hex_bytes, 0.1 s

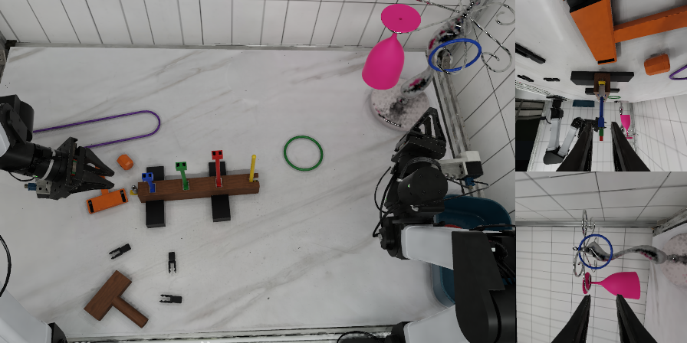R 365 635 421, 37 -14 92, 5 99 13, 33. L -246 742 323, 73 68 5, -11 4 99, 23. Camera 849, 6 90 42, 100 -6 0

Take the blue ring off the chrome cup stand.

81280082380A81281DA06800800800800800800BE5
